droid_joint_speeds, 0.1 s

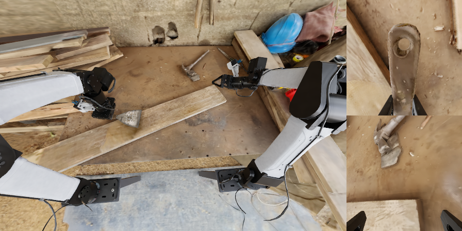R joints -14 122 77 -14 -43 -7, 493 -314 58, 53 57 -62, 27 -81 -52, 95. L joints -11 105 70 -58 -8 -94, 314 275 57, -1 14 -99, 99 -12 -3, 24. Camera 57 -3 563, 43 -5 -90, -7 -100 3

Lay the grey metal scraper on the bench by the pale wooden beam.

[-0.01, -0.01, -0.01, 0.00, 0.01, 0.00, 0.00, 0.70, 0.13, 0.15, -0.04, 0.00, -0.24, 0.79]
